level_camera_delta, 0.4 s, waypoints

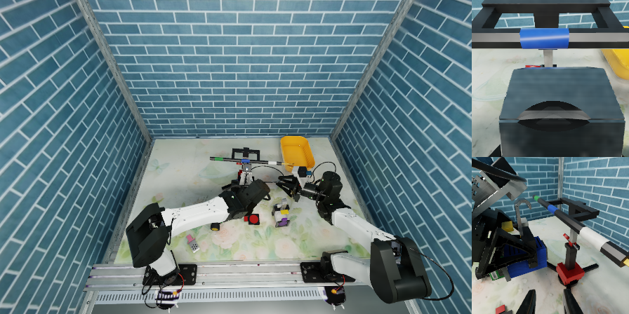R 185 667 423, -90 11 43, 43 0 90, 27. L 47 693 436, 7 50 86, 100 -1 -8, 67. Camera 877, 1 77 64, 100 -1 0

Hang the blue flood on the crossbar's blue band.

R501499500500500500501 L498502510499499501459
